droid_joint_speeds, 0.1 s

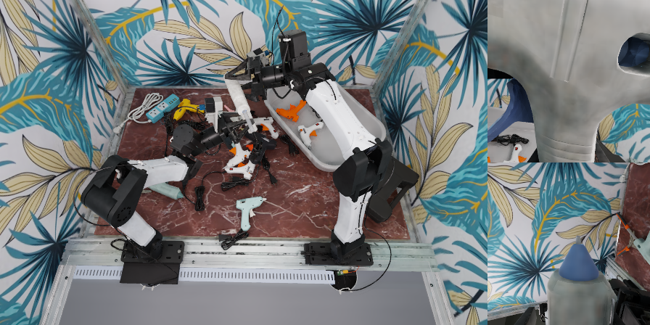R joints 26 110 119 -36 -60 66, 376 39 394, 1 97 -23, -3 -23 -97, 54. L joints -31 92 42 71 35 -30, 317 -5 317, 35 -89 28, -92 -27 29, 32. Camera -167 -9 928, 49 2 -87, 2 -100 -2

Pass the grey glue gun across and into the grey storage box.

[-0.01, -0.01, 0.00, 0.02, 0.00, 0.00, 0.88, 0.00, 0.00, 0.00, -0.01, 0.02, 0.00, 1.00]
